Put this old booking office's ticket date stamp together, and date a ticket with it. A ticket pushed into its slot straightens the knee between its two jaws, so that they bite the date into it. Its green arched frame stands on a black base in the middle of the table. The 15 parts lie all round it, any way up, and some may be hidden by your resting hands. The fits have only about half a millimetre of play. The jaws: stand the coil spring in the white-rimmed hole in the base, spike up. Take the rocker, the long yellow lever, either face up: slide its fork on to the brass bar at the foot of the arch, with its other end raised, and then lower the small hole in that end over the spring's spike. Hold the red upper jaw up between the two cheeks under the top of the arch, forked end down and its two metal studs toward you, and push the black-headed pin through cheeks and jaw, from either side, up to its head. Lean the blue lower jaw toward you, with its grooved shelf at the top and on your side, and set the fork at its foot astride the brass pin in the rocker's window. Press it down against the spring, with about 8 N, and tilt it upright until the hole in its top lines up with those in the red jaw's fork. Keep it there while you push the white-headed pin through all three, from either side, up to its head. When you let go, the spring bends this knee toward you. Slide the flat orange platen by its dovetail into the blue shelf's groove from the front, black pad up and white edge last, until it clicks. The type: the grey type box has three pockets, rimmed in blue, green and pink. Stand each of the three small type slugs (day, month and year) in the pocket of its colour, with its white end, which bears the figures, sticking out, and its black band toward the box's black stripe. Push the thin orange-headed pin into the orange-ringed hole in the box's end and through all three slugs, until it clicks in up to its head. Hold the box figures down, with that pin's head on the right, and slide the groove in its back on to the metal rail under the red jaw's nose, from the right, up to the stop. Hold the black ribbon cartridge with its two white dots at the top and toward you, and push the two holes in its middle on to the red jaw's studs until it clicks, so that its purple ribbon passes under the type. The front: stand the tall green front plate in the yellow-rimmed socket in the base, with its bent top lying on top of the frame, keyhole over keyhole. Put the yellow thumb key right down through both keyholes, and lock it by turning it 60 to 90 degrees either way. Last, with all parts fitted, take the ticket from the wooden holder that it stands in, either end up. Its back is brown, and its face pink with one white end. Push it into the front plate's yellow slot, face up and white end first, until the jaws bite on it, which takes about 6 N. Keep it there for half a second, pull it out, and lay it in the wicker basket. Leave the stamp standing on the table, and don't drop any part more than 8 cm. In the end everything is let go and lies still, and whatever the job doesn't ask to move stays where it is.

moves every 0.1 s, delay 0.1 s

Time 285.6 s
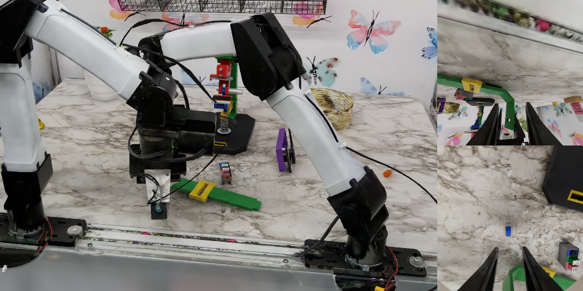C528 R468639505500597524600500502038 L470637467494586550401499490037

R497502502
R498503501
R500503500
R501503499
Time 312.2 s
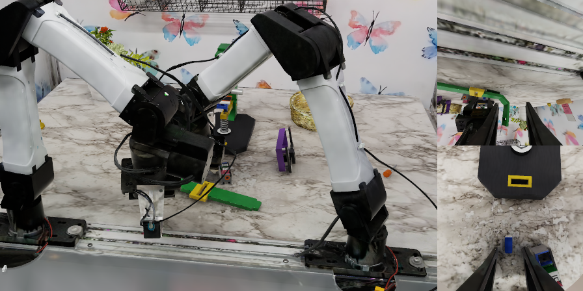C528 R491651501509586551598500482039 L468637454494586550401499490038

hold
hold
hold
hold
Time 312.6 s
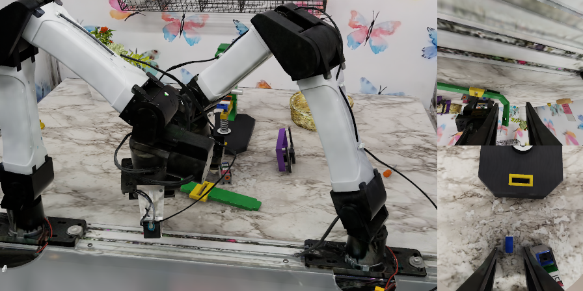C528 R491651501509586550598500482039 L468637454494586550401499490038

hold
hold
hold
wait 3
R501500500500500500461
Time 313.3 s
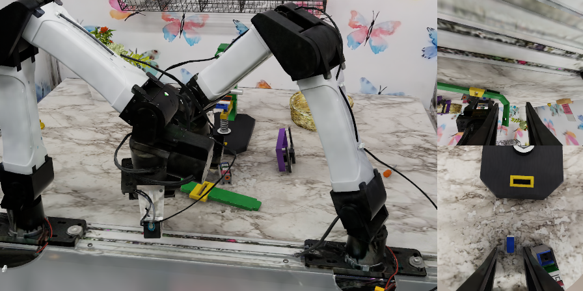C528 R491650501509586550598500482039 L468637454494586550401499490038

R500500500500500500461
R500500500500500500483
R500500500500500500492
R500500500500500500492
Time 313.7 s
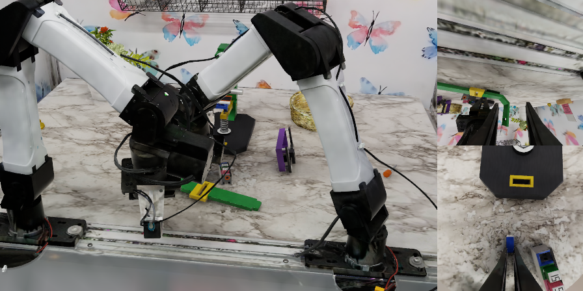C528 R491650501509586550598500482010 L468637454494586550401499490038

R500500500500500500492
R500496500
R500492500
R500484500
R500476500
R500474500
R500472500
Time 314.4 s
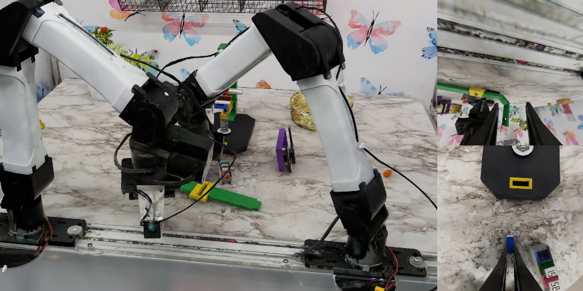C528 R491648501510586549598499482010 L468637454494586550401499490038

R500476500
R500480500
R500485500
R500487500
